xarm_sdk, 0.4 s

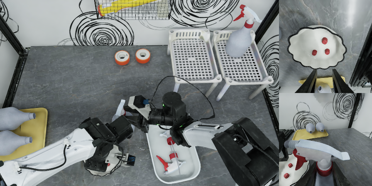R 324 48 148, 16 97 -17, 99 -17 -1, 31. L 186 134 93, 6 20 -98, -98 18 -2, 31. Camera 6 1 845, 50 -1 -87, -2 -100 0
right.set_servo_cartesian([324.4, 47.8, 148.0, -177.4, -80.2, 77.8])
right.set_gripper_position(291)
left.set_servo_cartesian([185.5, 134.0, 92.6, -178.6, 11.8, -100.0])
left.set_gripper_position(295)

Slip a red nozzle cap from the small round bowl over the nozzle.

right.set_servo_cartesian([324.1, 47.7, 148.0, -177.0, -80.3, 77.4])
right.set_gripper_position(230)
left.set_servo_cartesian([180.8, 146.3, 92.1, -180.3, 15.5, -100.0])
left.set_gripper_position(289)
